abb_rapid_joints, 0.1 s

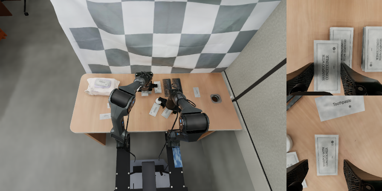R joints 4 82 -32 0 48 40, 183 -140 39, -1 1 -100, -58 -82 0, 61. L joints -29 103 -61 10 43 -37, 331 17 46, 22 1 -98, 7 -100 1, 46. Camera -174 29 940, 46 0 -89, -1 -100 0
T_ROB_R: MoveAbsJ [4.4,81.6,-31.7,0.1,48.0,40.0], vmax, fine, tool0;
T_ROB_R: g_MoveTo 60.8;
T_ROB_L: MoveAbsJ [-28.7,103.5,-61.2,10.1,42.5,-37.4], vmax, fine, tool0;
T_ROB_L: g_MoveTo 46.2;

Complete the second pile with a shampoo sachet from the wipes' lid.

T_ROB_R: g_MoveTo 61.4;
T_ROB_L: MoveAbsJ [-28.8,103.3,-61.4,9.9,41.4,-37.0], vmax, fine, tool0;
T_ROB_L: g_MoveTo 39.8;
